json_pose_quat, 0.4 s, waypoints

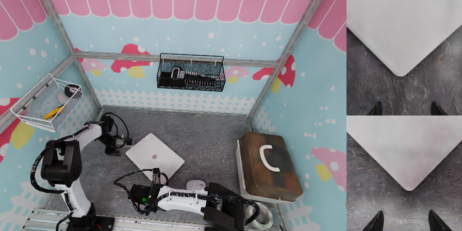R 156 24 57, 47 6 -88, 13 -99 0, 55. L 355 275 58, 6 -25 -97, -99 -14 -2, 55. Camera -74 -62 874, 67 4 -74, 8 -100 1
{"right": {"position": [0.156, 0.024, 0.057], "rotation": [0.014, -0.968, -0.063, -0.243], "gripper": 0.055}, "left": {"position": [0.355, 0.275, 0.058], "rotation": [0.076, 0.748, -0.651, 0.104], "gripper": 0.055}}

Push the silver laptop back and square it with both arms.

{"right": {"position": [0.156, 0.023, 0.058], "rotation": [0.007, -0.967, -0.063, -0.248]}, "left": {"position": [0.350, 0.273, 0.059], "rotation": [0.087, 0.746, -0.654, 0.091]}}
